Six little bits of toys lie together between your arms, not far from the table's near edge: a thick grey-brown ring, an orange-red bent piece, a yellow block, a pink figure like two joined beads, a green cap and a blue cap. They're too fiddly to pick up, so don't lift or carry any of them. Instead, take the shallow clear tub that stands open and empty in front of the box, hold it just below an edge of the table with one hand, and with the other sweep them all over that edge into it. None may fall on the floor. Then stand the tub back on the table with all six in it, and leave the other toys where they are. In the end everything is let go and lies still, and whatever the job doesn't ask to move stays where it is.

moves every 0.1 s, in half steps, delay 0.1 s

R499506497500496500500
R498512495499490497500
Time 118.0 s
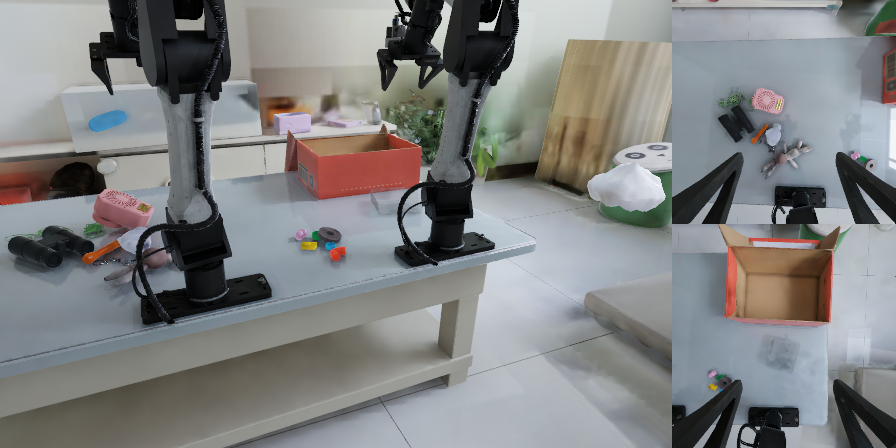C523 R537530517484590541592498540094 L410527464480587544592501540094

R498530487498478495492
R497540480499466493492
R493548474502454492489
R490544472505448494493
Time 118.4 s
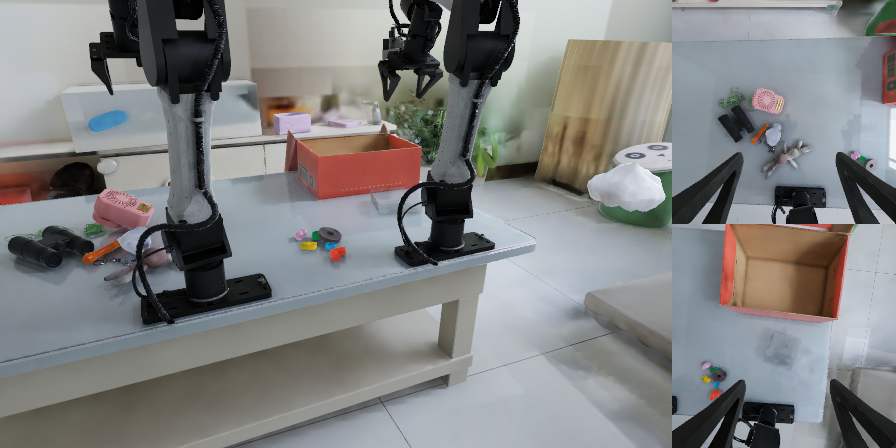C523 R537536516485592536589497546087 L410527464480587544592501540094

R491542475508444493490
R490542477507444495493
R490544477507442495490
R490546477505442494493
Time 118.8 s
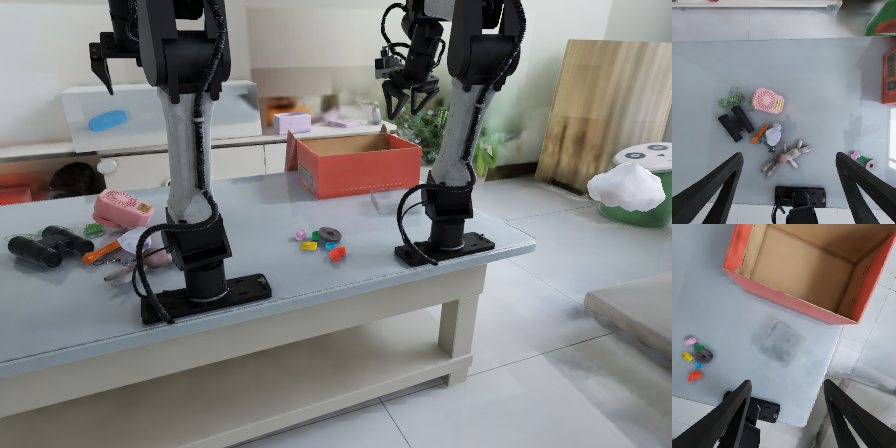C523 R537545511482594529575494566075 L410527464480587544592501540094

R488548476505442494490
R488548476505442494493
R487548473505442496489
R487548473505440496492
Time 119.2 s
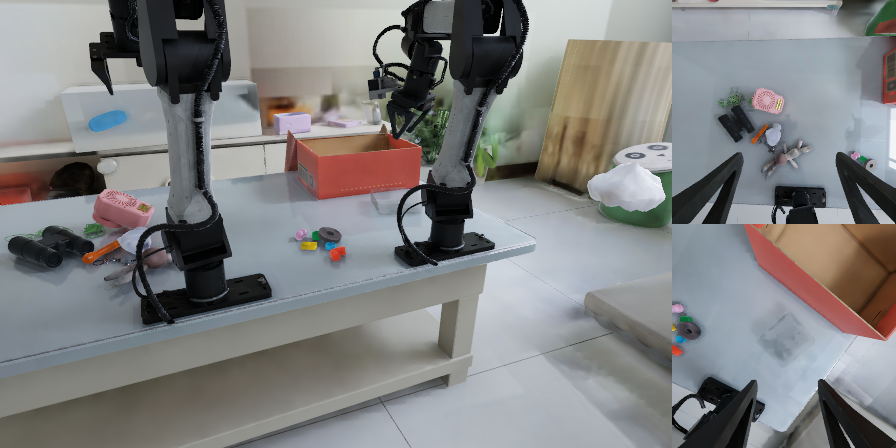C523 R536555506481596523555492583063 L410527464480587544592501540094

R485548472505440496490
R486550470505440496493
R486550470505440496490
R484550469503440495493
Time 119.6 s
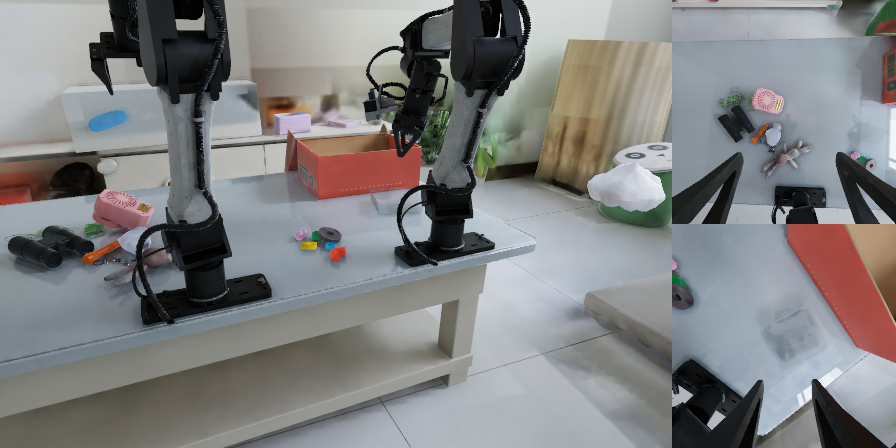C523 R536566501481597515529491595048 L410527464480587544592501540094

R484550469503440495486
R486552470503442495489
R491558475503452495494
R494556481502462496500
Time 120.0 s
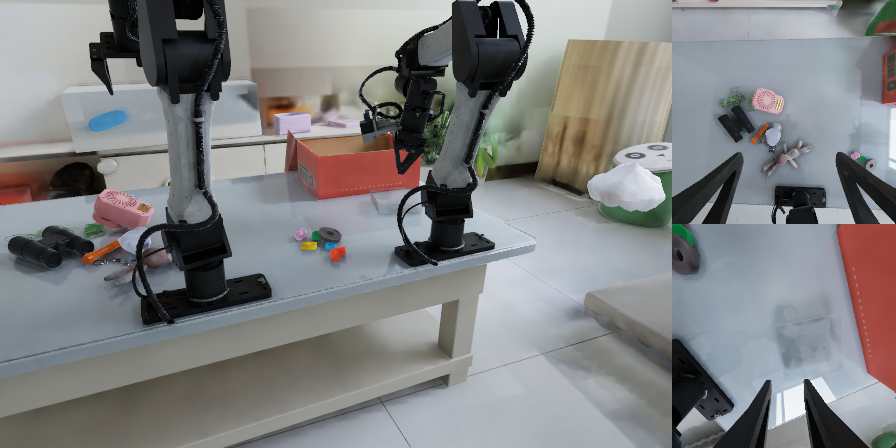C523 R535575496481598508502492600033 L410527464480587544592501540094

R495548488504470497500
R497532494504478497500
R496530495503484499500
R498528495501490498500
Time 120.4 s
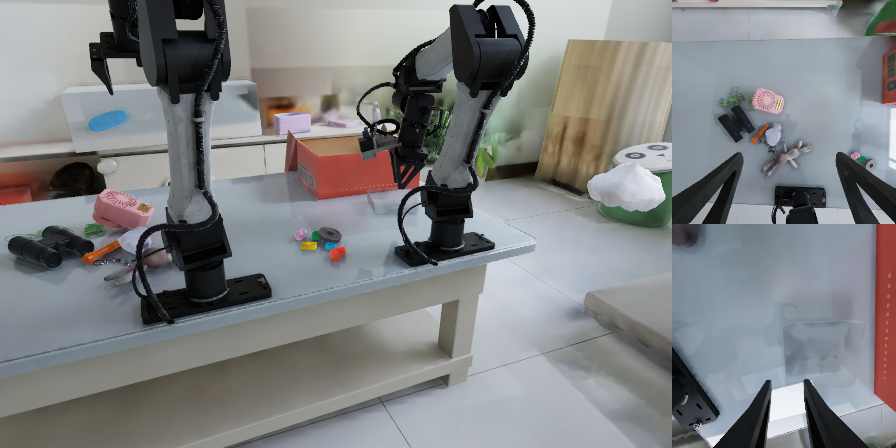C523 R535583494482598507489490599033 L410527464480587544592501540094

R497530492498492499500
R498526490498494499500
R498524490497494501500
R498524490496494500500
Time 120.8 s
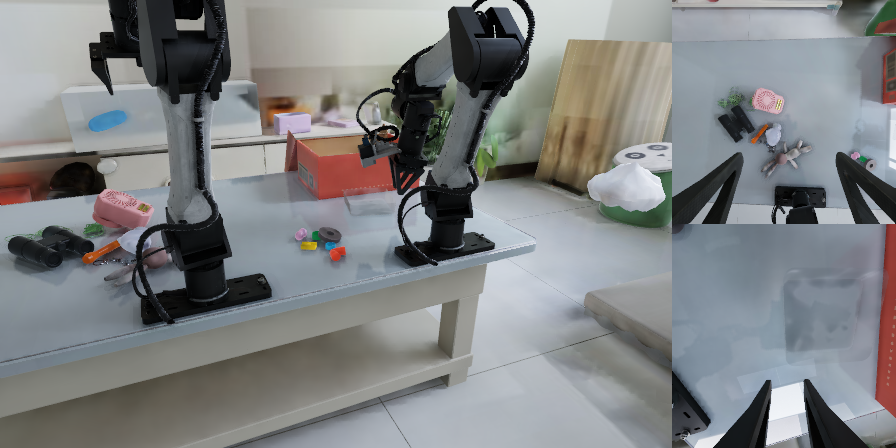C523 R535586495482598509487489599033 L410527464480587544592501540094

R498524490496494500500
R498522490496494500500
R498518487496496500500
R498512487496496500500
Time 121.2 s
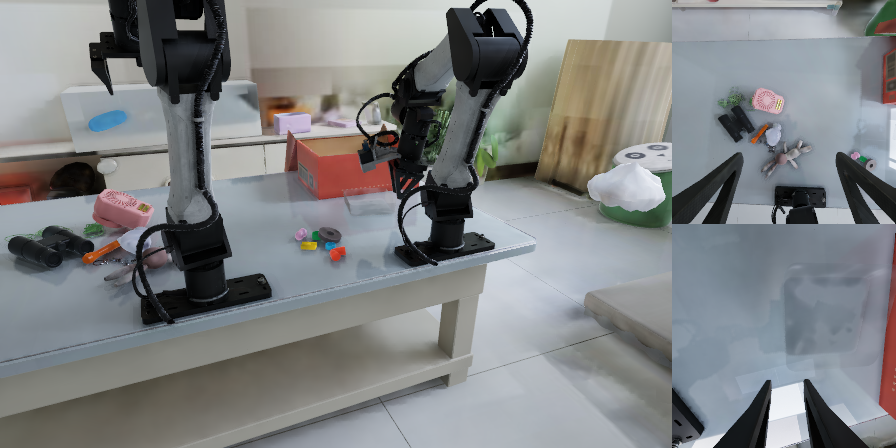C523 R534589495482598509486488598033 L410527464480587544592501540094

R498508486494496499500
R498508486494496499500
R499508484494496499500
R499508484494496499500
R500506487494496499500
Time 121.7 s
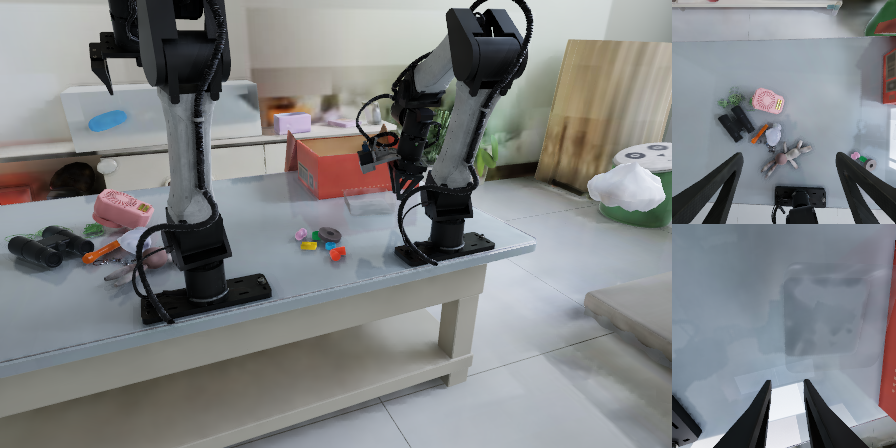C523 R534589495481598509486488598033 L410527464480587544592501540094

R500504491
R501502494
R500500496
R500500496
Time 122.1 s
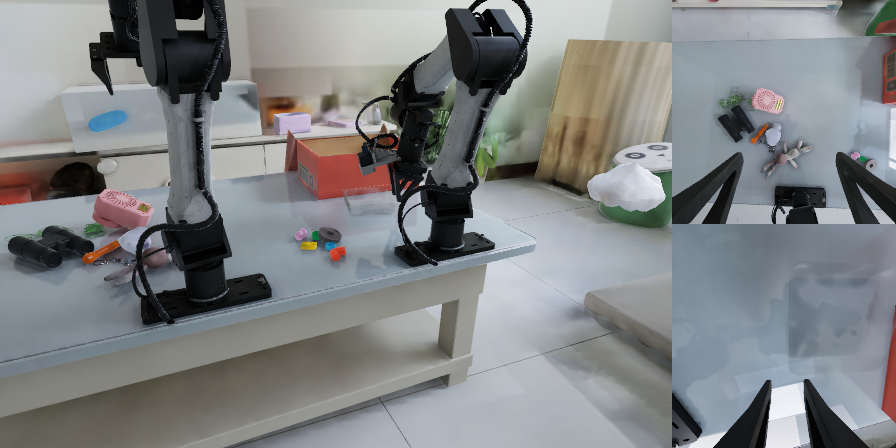C523 R534590494482598508485489598033 L410527464480587544592501540094

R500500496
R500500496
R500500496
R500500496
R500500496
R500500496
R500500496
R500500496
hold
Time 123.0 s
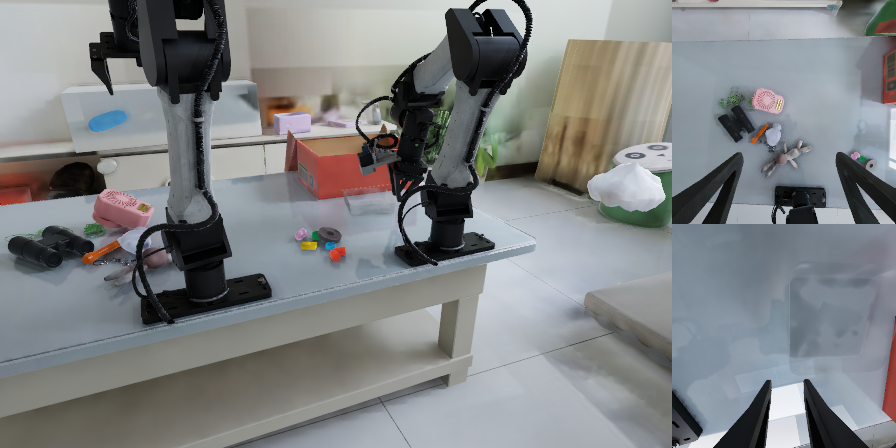C523 R534590494482598508484489598033 L410527464480587544592501540094

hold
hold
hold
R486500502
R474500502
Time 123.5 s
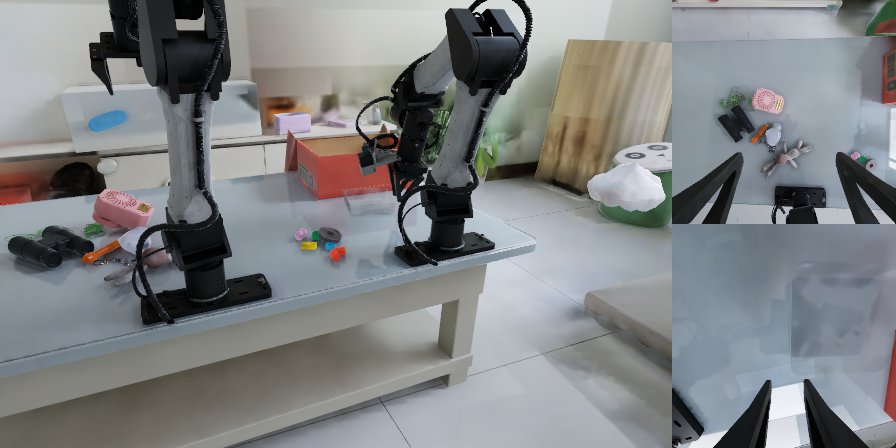C523 R534590494482598507484490598033 L410527464480587544592501540094

R454500501
R447498506502506501500
R448496513504510502500
R457494523506512501500
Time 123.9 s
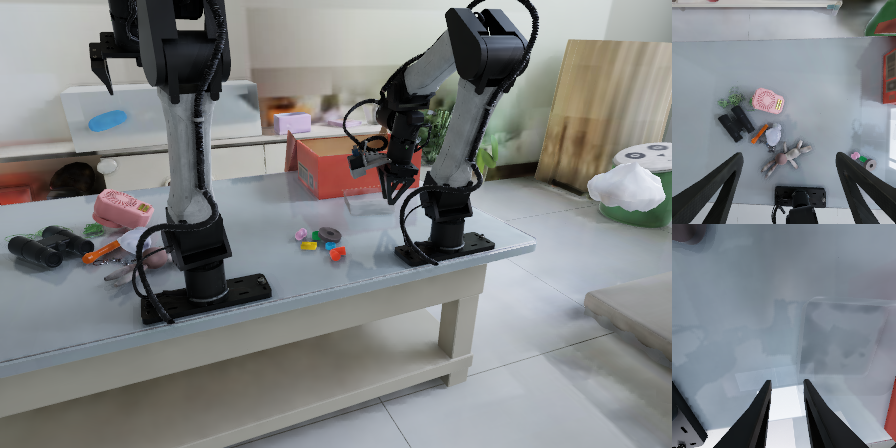C523 R528591490482598503479493597033 L410527464480587544592501540094

R461490532511514501500
R464486535512512502500
R465484541514512503500
R470484541516510504500
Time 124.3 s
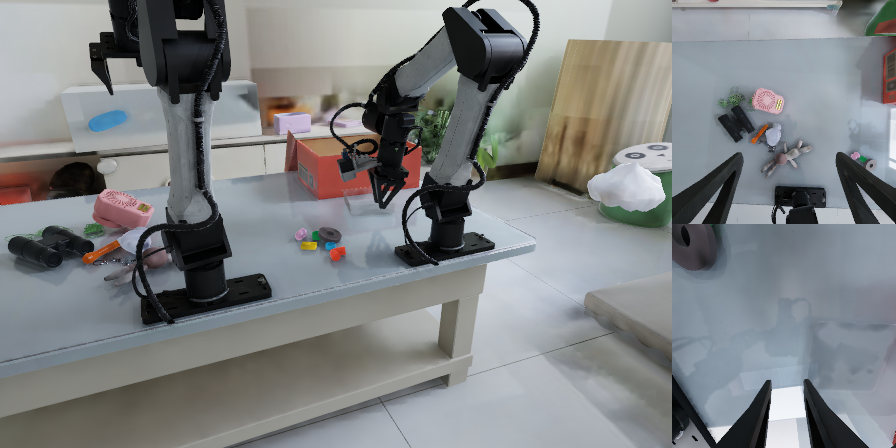C523 R523592488483599500480497598033 L410527464480587544592501540094

R470484541516510504500
R469484538514508503500
R468484540514508503500
R473484540514508503500
